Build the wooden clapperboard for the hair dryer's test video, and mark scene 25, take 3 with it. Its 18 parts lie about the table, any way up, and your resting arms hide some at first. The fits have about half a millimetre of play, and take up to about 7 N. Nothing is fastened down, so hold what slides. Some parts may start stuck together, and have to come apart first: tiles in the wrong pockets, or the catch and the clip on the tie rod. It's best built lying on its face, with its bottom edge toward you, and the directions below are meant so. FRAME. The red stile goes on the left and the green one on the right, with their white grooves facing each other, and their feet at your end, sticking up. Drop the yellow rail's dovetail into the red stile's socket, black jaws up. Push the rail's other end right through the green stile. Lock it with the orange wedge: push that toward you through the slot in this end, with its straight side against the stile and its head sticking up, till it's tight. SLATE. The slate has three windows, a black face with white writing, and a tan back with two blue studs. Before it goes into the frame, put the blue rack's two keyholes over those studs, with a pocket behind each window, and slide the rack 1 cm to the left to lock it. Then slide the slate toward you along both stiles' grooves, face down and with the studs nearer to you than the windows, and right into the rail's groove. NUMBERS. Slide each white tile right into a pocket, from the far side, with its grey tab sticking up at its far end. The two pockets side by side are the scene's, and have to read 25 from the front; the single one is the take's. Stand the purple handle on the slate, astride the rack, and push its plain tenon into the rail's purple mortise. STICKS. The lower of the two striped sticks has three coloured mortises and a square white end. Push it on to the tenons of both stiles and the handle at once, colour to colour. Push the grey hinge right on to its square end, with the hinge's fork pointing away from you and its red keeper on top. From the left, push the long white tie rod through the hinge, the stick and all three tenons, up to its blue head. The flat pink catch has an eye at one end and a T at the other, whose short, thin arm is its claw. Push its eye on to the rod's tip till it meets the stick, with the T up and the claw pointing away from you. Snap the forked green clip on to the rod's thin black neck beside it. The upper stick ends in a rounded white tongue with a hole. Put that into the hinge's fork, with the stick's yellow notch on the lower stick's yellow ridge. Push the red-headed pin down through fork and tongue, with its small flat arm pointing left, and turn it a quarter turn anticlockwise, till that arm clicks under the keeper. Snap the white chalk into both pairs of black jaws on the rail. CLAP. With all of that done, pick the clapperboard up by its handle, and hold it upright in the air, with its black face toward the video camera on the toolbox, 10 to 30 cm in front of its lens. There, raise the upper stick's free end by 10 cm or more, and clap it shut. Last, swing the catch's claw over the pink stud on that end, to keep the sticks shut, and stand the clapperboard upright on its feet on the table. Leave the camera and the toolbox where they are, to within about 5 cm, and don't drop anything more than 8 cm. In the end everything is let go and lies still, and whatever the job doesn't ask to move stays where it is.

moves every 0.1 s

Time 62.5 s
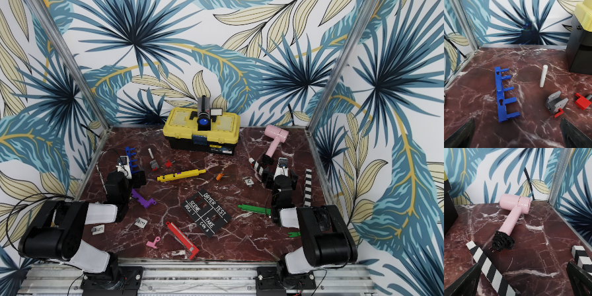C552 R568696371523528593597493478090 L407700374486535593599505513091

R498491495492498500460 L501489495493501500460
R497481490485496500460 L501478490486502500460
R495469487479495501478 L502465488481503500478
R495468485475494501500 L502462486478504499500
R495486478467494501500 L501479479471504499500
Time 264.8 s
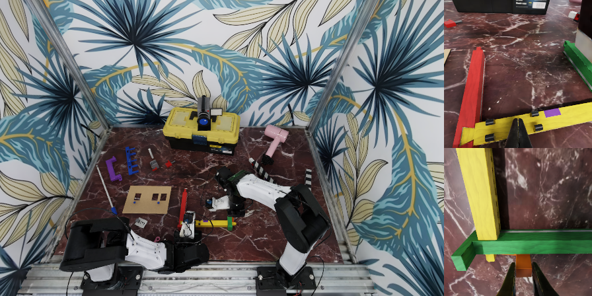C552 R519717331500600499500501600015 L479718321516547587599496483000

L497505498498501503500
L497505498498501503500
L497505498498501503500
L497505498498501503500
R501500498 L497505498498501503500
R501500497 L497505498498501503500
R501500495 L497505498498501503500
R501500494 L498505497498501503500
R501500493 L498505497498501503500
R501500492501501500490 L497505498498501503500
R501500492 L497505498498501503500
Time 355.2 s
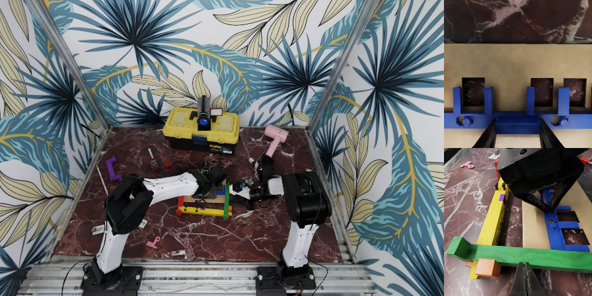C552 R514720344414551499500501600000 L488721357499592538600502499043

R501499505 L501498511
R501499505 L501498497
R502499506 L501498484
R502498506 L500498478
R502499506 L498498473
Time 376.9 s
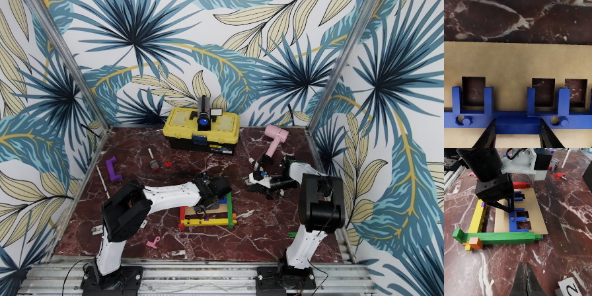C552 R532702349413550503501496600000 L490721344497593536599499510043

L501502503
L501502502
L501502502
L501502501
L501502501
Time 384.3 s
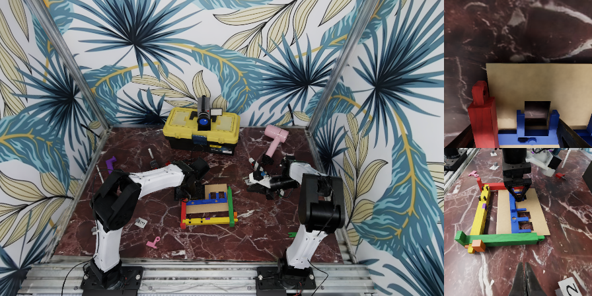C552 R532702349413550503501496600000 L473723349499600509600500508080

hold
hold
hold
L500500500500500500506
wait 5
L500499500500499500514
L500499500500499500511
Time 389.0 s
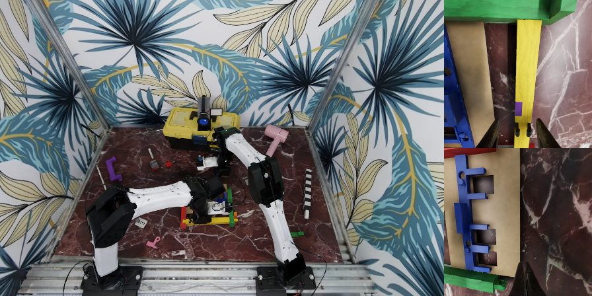C552 R499715371475595480492518598000 L490717325511599502507501400039

R488512506503503485500 L507490495499503495500
R492509502502503488500 L506491497500502496500
R496508502502503491500 L504494498
R499508501501503493500 L502498499
R497508501501502495500
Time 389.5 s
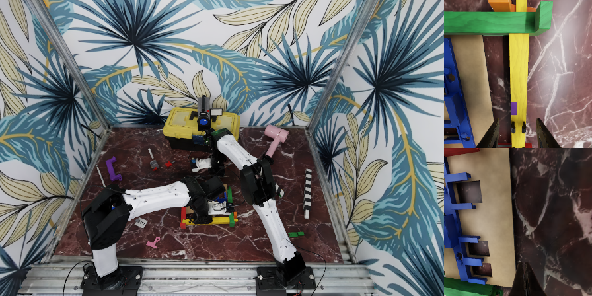C552 R496718371483597482495518598000 L492714324515599501505501400039

R494510501502501496500
R493510500502500496500
R492510501502500497500
R493510502502500497500
R495508504503501498500
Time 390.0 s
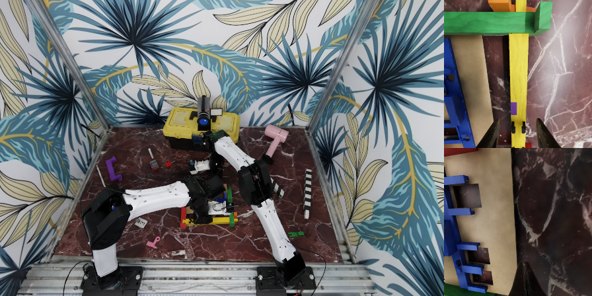C552 R495720370485597480495520598000 L492714324515599501505501400039

R496505506503501498500
R496503506504501498500
R496502505503501498500
R497502505503500498500
R497502504503500499500
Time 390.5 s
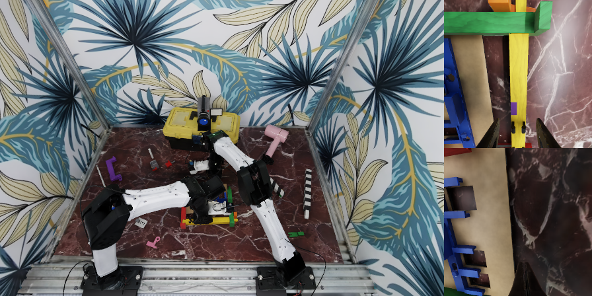C552 R494721371486597482496518598000 L492714324515599501505501400039

R498502502
R499501501
hold
hold
R501501498
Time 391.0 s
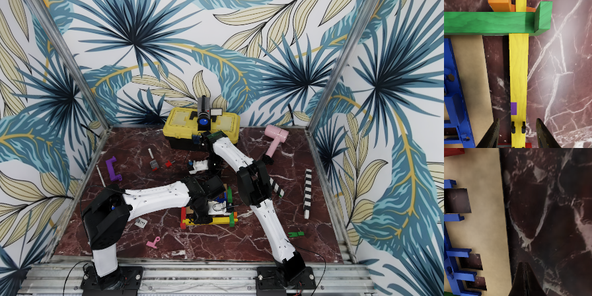C552 R494721371486598483496516599000 L492714324515599501505501400039

hold
hold
R500498500
R500498500
R500498500
R500497500
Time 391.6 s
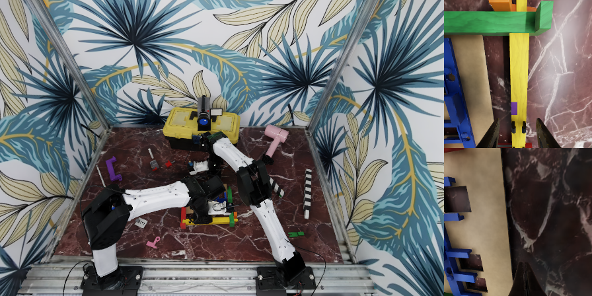C552 R494722371487598483496517598000 L492714324515599501505501400038

R499497501
R499496501
R499499500 L500508500
R498502499 L501513500
R498503498 L501516500
R498502498 L502517500
R497499500 L503514500
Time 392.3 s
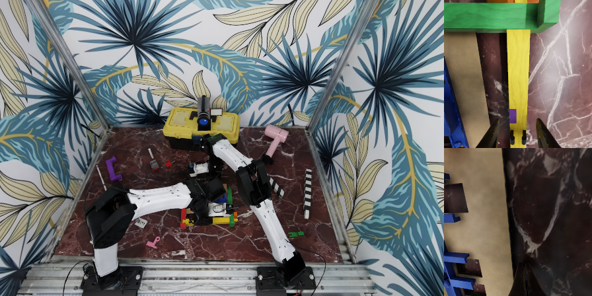C552 R494725370488597481496518598000 L492718323514599501505500400038

R496497501 L503512501
R496497501 L503512501
R496499500 L502512501
R496499500 L502510500
R496499500 L501506500
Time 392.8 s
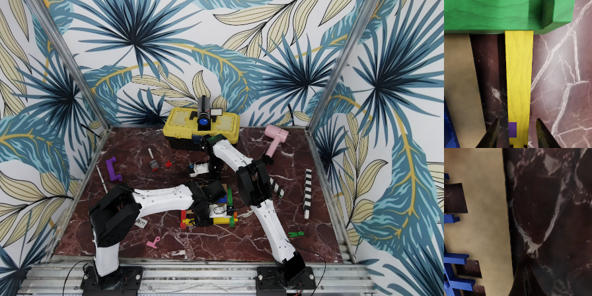C552 R494725370487598482496518598000 L492722324514599501505501400038

R496498500 L501504500
R496498500 L500503500
R496499500 L500503500
R497499500 L499503500499500500471
R498498500 L499503500499500500471
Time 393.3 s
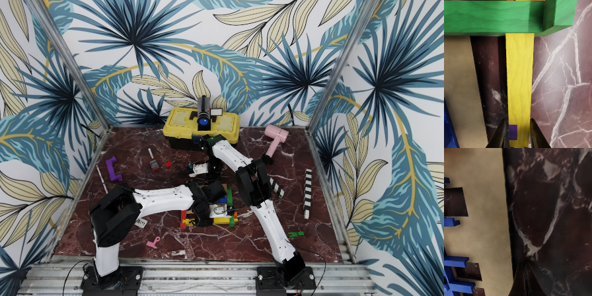C552 R494725370487598483496516599000 L493722324515599501505501400022

L499502499499500500485
L499502500500500500491
L499502500500500500491
L499502500500500500491
L499503500
L500505500
L500504499
L500504499
L500504500
L499504500
L499504500
L500504500
L500504499
L500504499
L500504500
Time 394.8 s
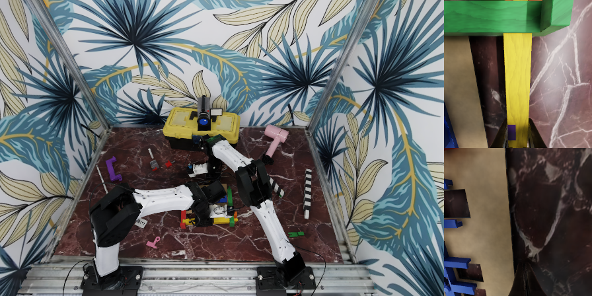C552 R493725369487598483496517598000 L493722324515599501505501400020

L499504500
L499504500
R500499502 L500504500
L500505499
R501499499 L500504499
R501500495 L500504500
R502501491 L499504500
R502501490 L499504500
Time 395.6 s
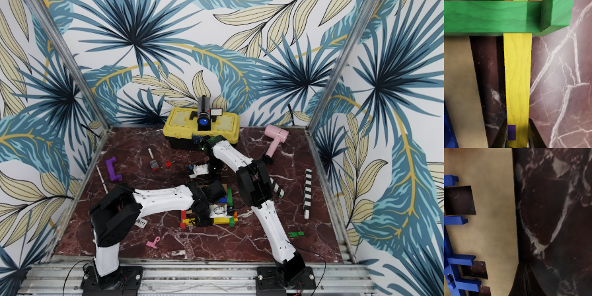C552 R494724368487598482496518598000 L493722324515599501505501400020

R500501491 L500504500
R498502491 L500504499
R498503489 L500505499
R497503488 L500504500
R497503487 L499504500
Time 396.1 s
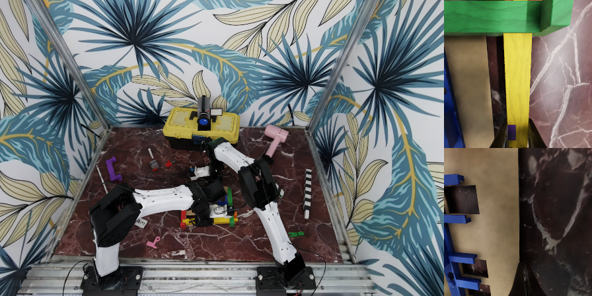C552 R495724365486598483497517599000 L493722324515599501505501400020

R497503487 L499504500
R498504486 L500504500
R498504486 L500504500
R498505488 L500504499
R498505489 L500504499
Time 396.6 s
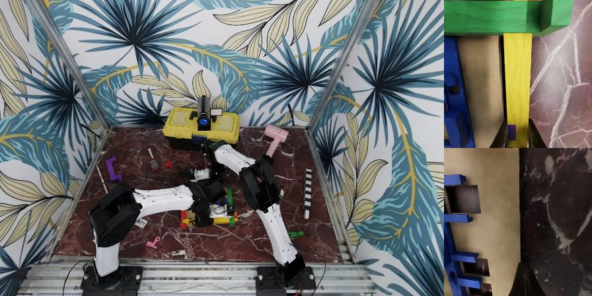C552 R496723362486598484497516599000 L493722324515599501505501400020

R498505488 L500504500
R498506488 L499504500
R498506487 L499504500
R498506487 L500505499
R499506488 L500504499
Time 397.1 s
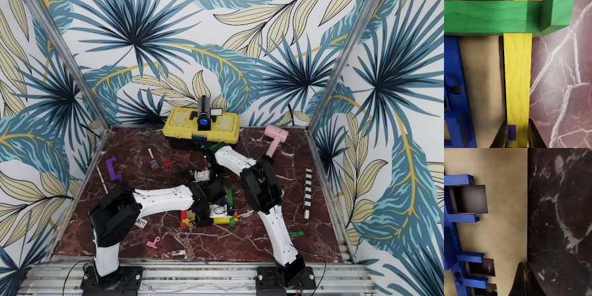C552 R496723359486598484497516599000 L493722324515599501505501400020

R499507490 L500504500
R498506493 L499504500
R498506494 L499504500
R498506494 L500504499
R498507494 L500504499
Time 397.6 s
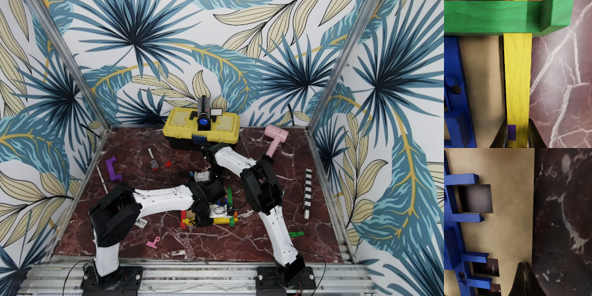C552 R496723358486598484497515599000 L493722324515599501505501400020

R498506495 L500504500
R499506496 L499504500
R499506496 L499504500
R500506497 L500504500
R500506497 L500504499
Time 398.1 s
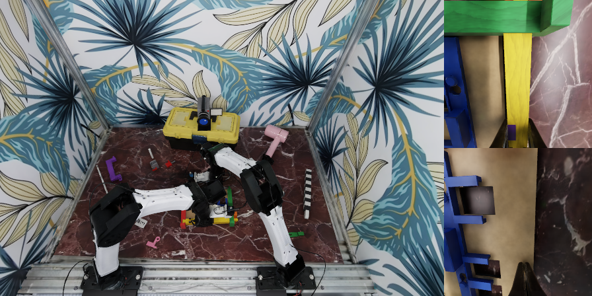C552 R495723358486598485497515599000 L493722324515599501505501400020

R500506497 L500504499
R500505497 L500504500
R500505497 L499504500
R500505497 L499504500
R500505497 L499504500
R501505497 L500504500
R500505497 L500504499
R500505497 L500504500
R500505497 L499504500
R501501498 L500502500
R501496499 L500499501
R501492499 L500499501500500500522
R501488500500500500500 L500499501500500500522
R506483505 L500497500500500500515
R512478514 L501494500
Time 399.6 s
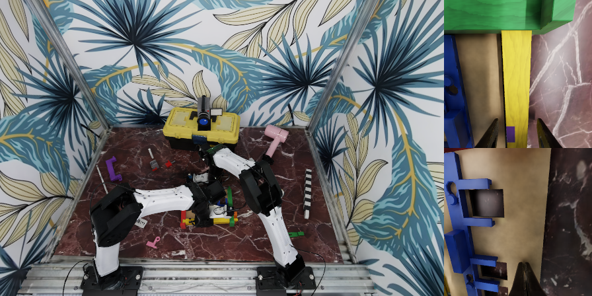C552 R495723356487598482495517598000 L492723323515599501505500400040

R522472525 L500489501
R527467533 L499485501
R526473529 L499485501
R527479524 L500480501
R526485517 L501476503501500500500
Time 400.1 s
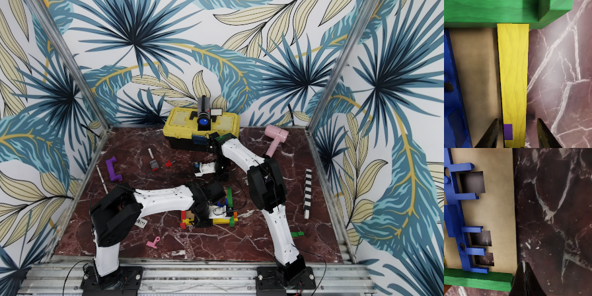C552 R501714364484598485498515599000 L491723323513599500505499400040

R523485517 L502473504
R521487516 L504472506
R517491512 L503474510502500501540
R514494508 L502475513502500502540
R511496506 L503476515502500503530
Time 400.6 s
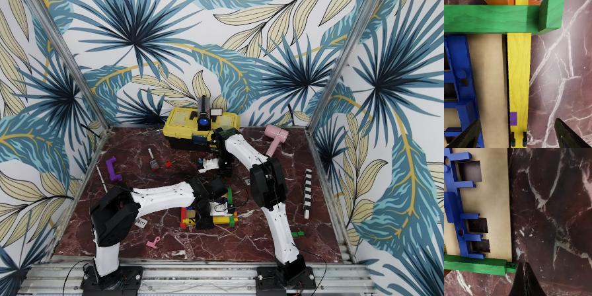C552 R505712367485598484497516599000 L493717325512599500505500400081

R510496507 L499484514501500505509
R509495508 L495490511500501506505
R509495508 L495490510500501506500
R507496507 L496488511500501506500
R506498505 L498487510500501504500
